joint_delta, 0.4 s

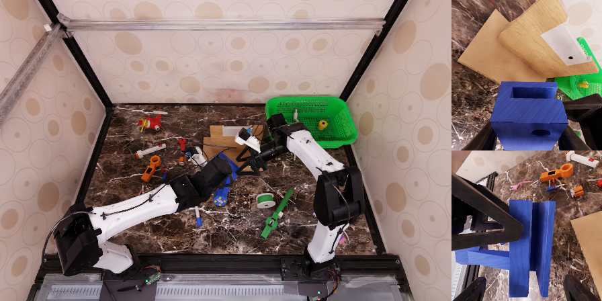R joints 22 107 85 -62 -59 -51, 312 -65 176, -19 84 -50, 89 -8 -46, 74. L joints -57 87 63 -21 -29 -82, 301 8 184, 75 -25 -61, 31 -69 66, 56. Camera -89 -15 912, 53 0 -85, 0 -100 0

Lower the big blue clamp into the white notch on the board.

R477512506456494465501 L500499501504499500458
